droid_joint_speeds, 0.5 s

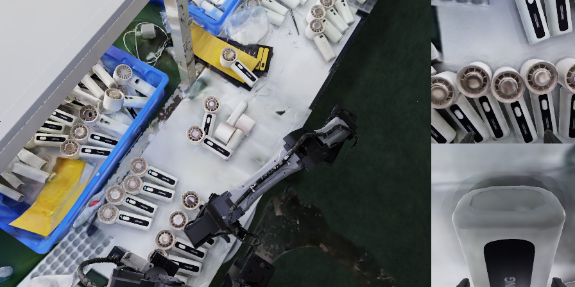R joints 69 141 124 -67 15 -111, 221 159 29, 28 -1 -96, 1 100 -1, 59. L joints 20 70 69 -69 7 19, 252 357 191, 36 -1 -93, -1 -100 1, 52. Camera 151 219 1015, 16 -25 -95, -84 -54 0

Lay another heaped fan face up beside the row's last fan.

[0.02, -0.03, 0.28, -0.33, -0.01, 0.05, 0.36, 0.00, 0.00, 0.00, 0.00, 0.00, 0.00, 0.43]
